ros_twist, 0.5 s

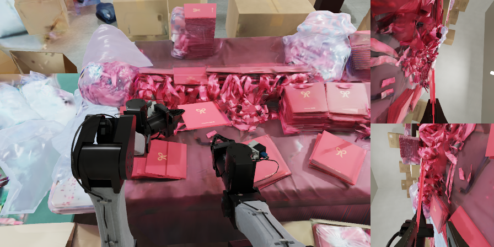R 322 -119 149, 95 10 -31, -29 -14 -95, 38. L 468 -15 134, 60 -78 -17, 25 -2 97, 4. Camera -114 1 749, 65 -3 -76, -5 -100 0

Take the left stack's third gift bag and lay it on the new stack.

right_twist: {linear: {x: 0.021, y: 0.005, z: 0.007}, angular: {x: 0.00, y: -0.03, z: 0.01}}
right_gripper: {position: 0.039}
left_twist: {linear: {x: 0.000, y: 0.000, z: 0.000}, angular: {x: 0.00, y: 0.00, z: 0.00}}
left_gripper: {position: 0.000}
